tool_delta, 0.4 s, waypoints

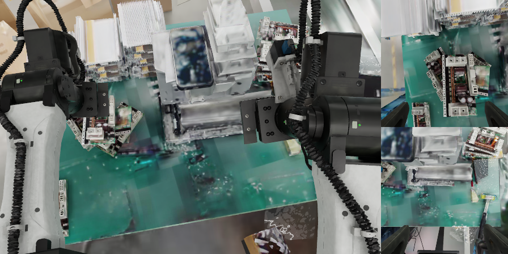R 143 484 240, -10 87 49, 99 1 17, 94. L -243 584 318, -16 90 41, 99 13 10, 94. Camera 802, 0 91 41, 100 0 0

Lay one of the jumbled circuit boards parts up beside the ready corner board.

L552536580512509505500
